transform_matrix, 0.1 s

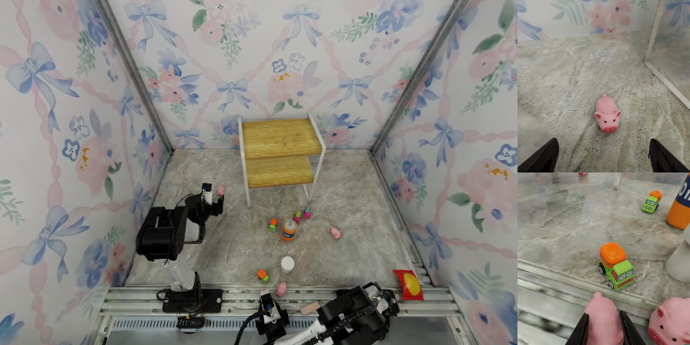R 4 52 26, 88 25 -42, 30 -95 6, 26. L 401 277 57, 91 -21 -37, -22 -97 1, 77. Camera -126 75 878, 63 0 -78, 0 -100 0
right matrix: 0.380 0.298 0.876 0.004 0.178 -0.953 0.246 0.052 0.908 0.062 -0.415 0.026; gripper: 0.026
left matrix: 0.360 -0.225 0.905 0.401 -0.077 -0.974 -0.211 0.277 0.930 0.007 -0.369 0.057; gripper: 0.077

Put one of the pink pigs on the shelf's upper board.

right matrix: 0.403 0.273 0.874 0.027 0.139 -0.962 0.236 0.062 0.905 0.026 -0.426 0.102; gripper: 0.000
left matrix: 0.353 -0.287 0.890 0.412 -0.101 -0.958 -0.269 0.274 0.930 0.005 -0.367 0.057; gripper: 0.058
